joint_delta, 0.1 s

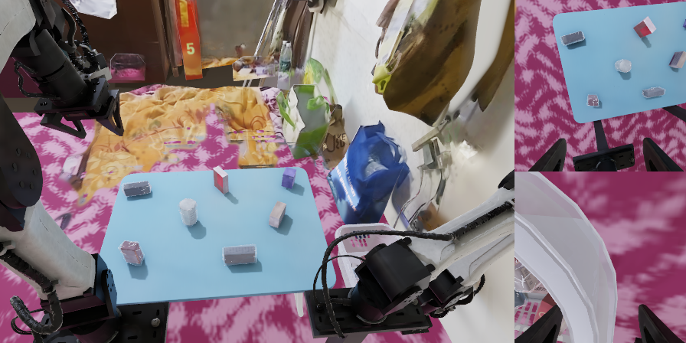R joints -75 157 40 30 -10 15, 83 -431 -158, 17 0 -98, -98 0 -17, 69. L joints 10 82 86 -84 12 15, 267 240 330, 21 -18 -96, -13 -98 15, 70. Camera -219 15 670, 72 -10 -68, -10 -99 4

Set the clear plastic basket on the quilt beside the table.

R487392440450504490501 L500500500500500500501
